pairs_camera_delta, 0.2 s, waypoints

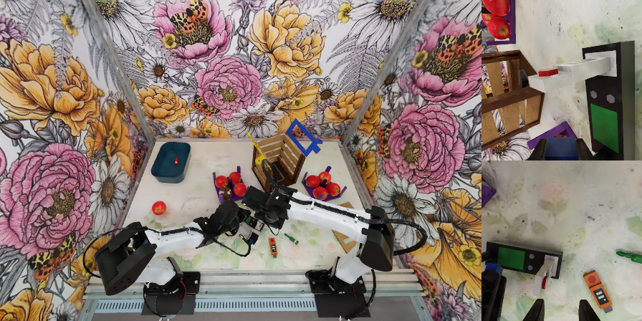R 107 220 788, 4 37 93, 90 39 -19, 29. L 26 226 846, 60 -2 80, -44 83 36, 24. Camera 879, 1 -64 -77

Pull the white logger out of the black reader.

R: position x=-20 y=-4 z=+2 rotation rx=-12.4 ry=-0.2 rz=+4.5 grip=-1 | L: position x=+0 y=+0 z=+0 rotation rx=-0.1 ry=-0.2 rz=+0.0 grip=-6
